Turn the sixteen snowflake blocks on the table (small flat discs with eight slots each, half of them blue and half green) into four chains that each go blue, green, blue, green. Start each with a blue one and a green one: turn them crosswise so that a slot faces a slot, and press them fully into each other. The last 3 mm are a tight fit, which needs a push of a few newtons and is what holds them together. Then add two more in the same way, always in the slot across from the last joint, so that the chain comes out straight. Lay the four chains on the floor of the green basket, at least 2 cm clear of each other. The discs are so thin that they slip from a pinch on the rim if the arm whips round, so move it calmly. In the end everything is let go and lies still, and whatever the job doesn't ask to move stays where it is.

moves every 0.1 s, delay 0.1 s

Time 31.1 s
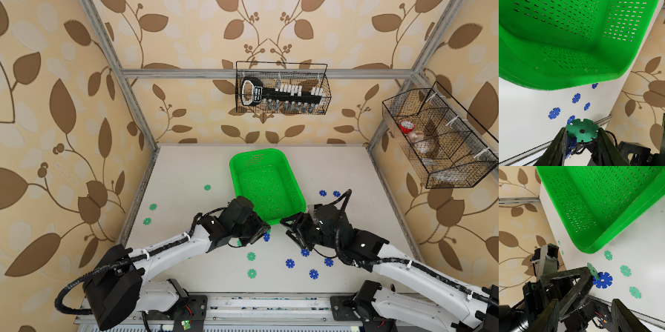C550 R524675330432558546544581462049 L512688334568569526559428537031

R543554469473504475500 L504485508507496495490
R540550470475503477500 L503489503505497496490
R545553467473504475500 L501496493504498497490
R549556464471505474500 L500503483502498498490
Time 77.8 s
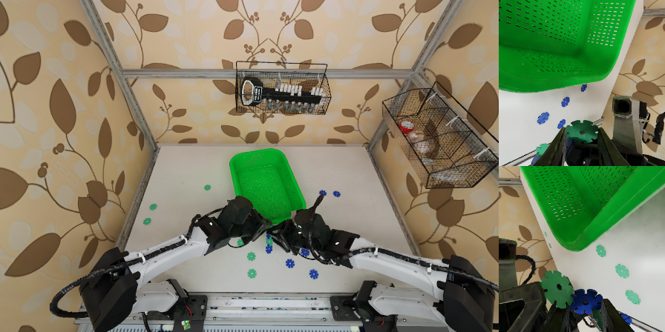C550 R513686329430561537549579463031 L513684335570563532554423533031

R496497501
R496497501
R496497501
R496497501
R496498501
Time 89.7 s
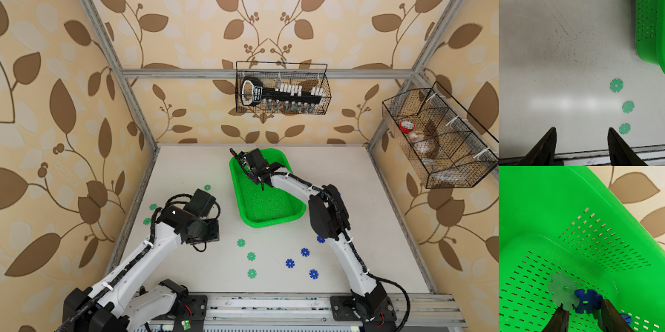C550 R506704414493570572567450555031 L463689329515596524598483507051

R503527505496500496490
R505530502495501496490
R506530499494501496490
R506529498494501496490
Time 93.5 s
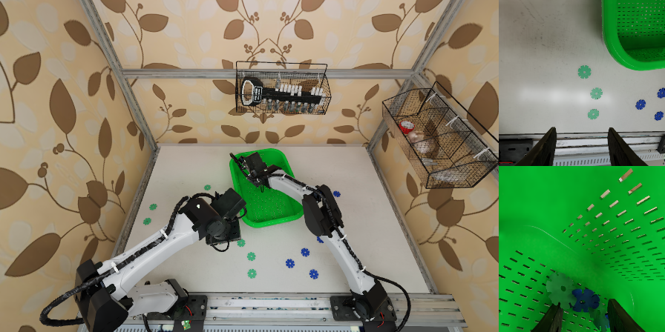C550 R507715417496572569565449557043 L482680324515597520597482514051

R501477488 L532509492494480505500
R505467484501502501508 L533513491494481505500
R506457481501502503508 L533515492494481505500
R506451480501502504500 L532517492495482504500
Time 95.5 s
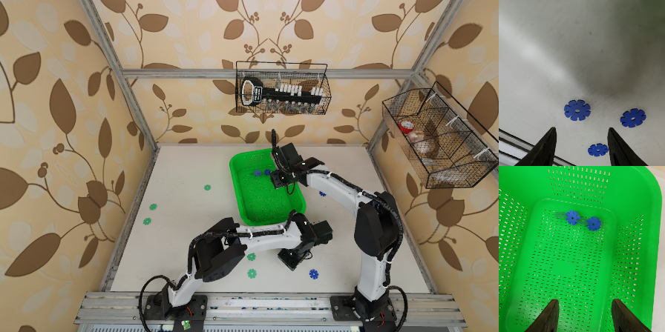C550 R526687386477584550593503537050 L535712315503600501572498570051

R523484458489512523500 L497512496498499503500
R521487458489511523500 L495509496498499503500
R519490458489511523500 L494509495498499504500
R518492458489511523500 L493509495498499504500
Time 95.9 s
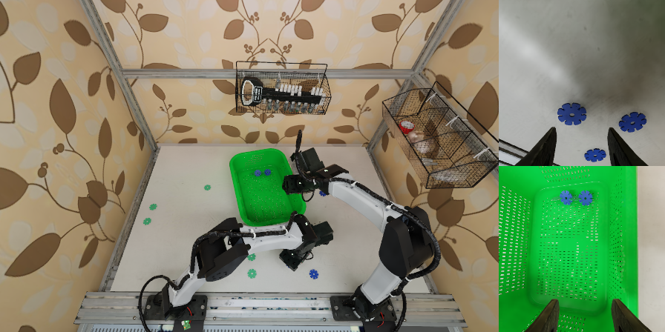C550 R535684374468584544594525522050 L536714316504600501571497570051

R517493459489511524500 L493509495498500504500
R516494459489511524500 L493508495498500504500
R516495459489510524500 L493506496498500504500
R515497458490510524500 L494504497499500503500
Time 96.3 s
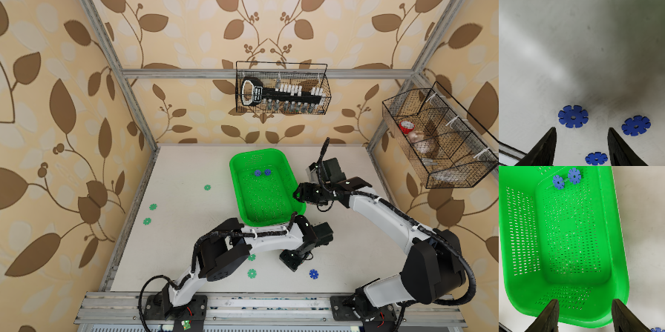C550 R543683362457581540589546504050 L536715315502600500571498571051

R514499458490509524500 L495502498
R513500457489509524500 L497501499
R513501458489509524500 L497501499
R513503458489509523500 L498501499
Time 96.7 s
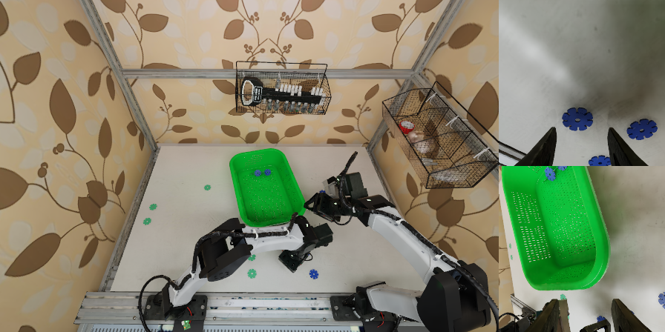C550 R551683350446575538576563486050 L535716315501600499571500571051

R512505456489508523500
R511507455489507523500
R505506464491503518500
R503508465492500514500
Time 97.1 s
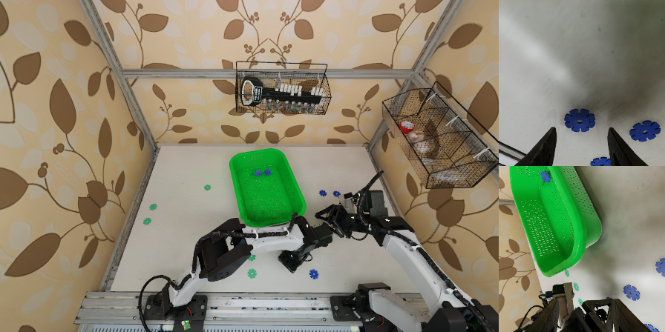C550 R558684340437566541559575471050 L535716314500600499571501571051

R501508467494498511500
R504510465494498509500
R503510467496497507500
R500508472497496506500
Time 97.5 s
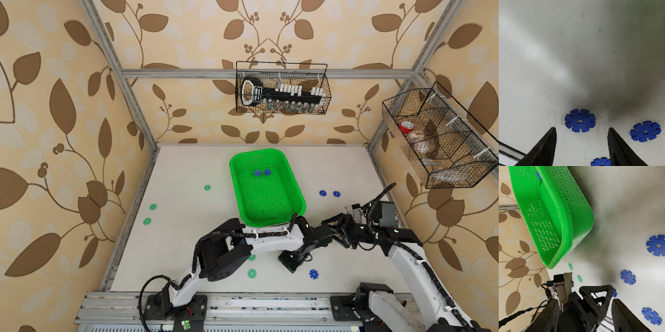C550 R562685333433562542551579464050 L534716314500600499571501571051

R497509474497495504500
R496508477498494504500
R497508479498495503500
R497508480498495503500
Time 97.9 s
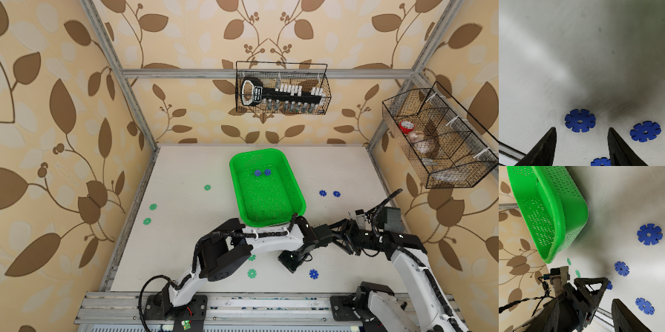C550 R564686329432561541549579464050 L534716314500600499571501571051

R497508480498495503500
R496508480499495503500
R496507481499496503500
R494506484499496504500
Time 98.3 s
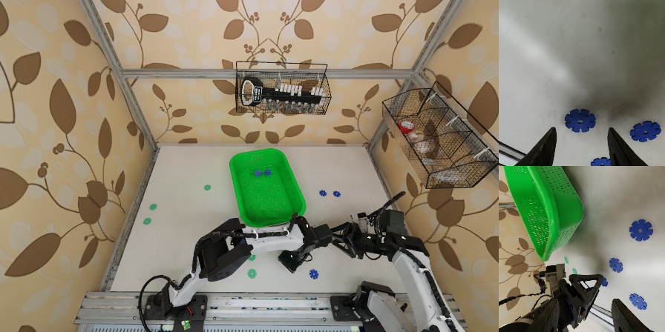C550 R565688326432562541550579464050 L534716314500600499571501571051

R493504487498496504500
R493505488498496504500
R493504489498496504500
R493504489498496504500
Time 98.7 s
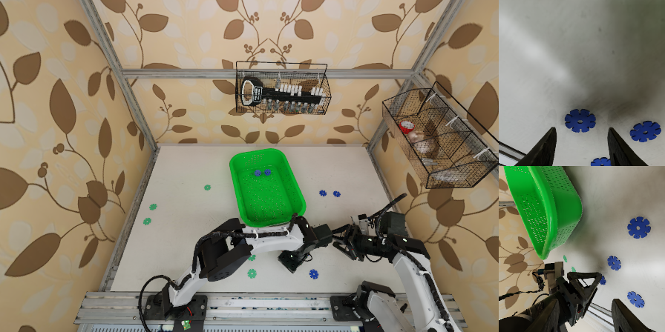C550 R565688325432561540550579464050 L534716314500600499571501571051

R494503491498497503500
R496501494
R498500497
hold
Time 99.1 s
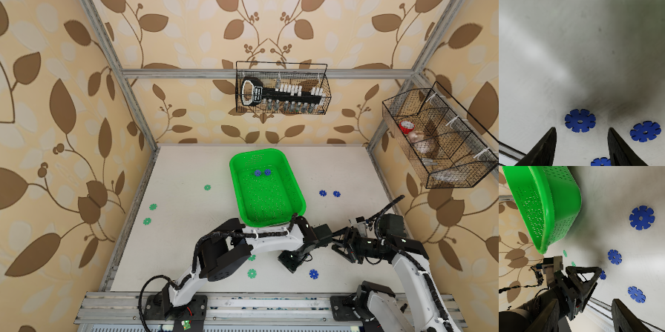C550 R564689323429560537549580464050 L534716314500600499571501571051

hold
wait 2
L499502500
L498505499
L499506499
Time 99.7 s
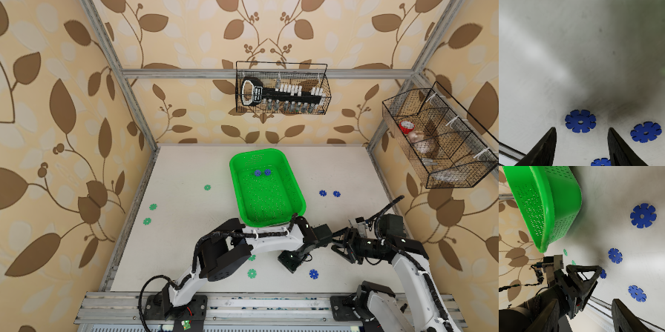C550 R563689322429560537549580464050 L534717314499600499571501571051

L501505500
L504503501
L504503501
L503503501
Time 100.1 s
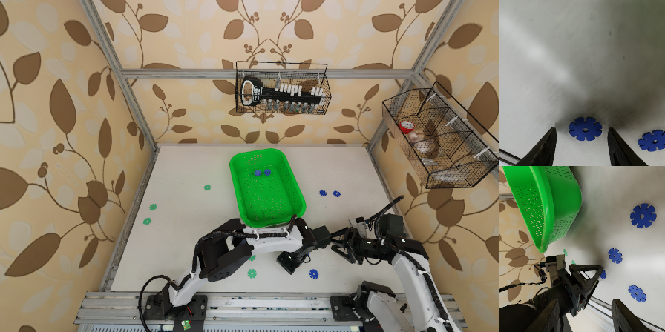C550 R563689322429560537549580464050 L533718314499600499571502571051

L503504501
L502505501
L503505501
L502504501
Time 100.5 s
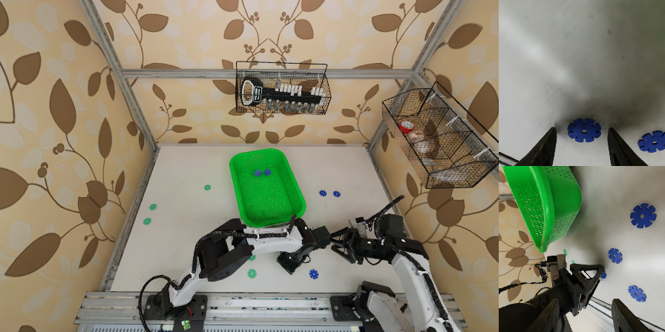C550 R563689322429560537549580464050 L533719314499600499571501571051

L502504501
L501504500
L501504500
L501503501
L501503501
L501503501
L501503501
L501503501
L501503500
L501503500
L501503500
L501502500
L501502501
L501502500
L501502500
L501502501
L501502500
L501502500
L501502500500500500492
L501502500500500500492
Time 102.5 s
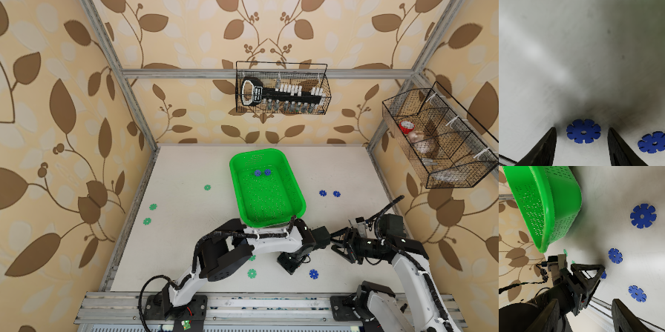C550 R563689322429560537548580464050 L534719314500600499571501571050

L500502501500500500484
L501502502500500500484
L501501501500500500484
L501501502500500500488
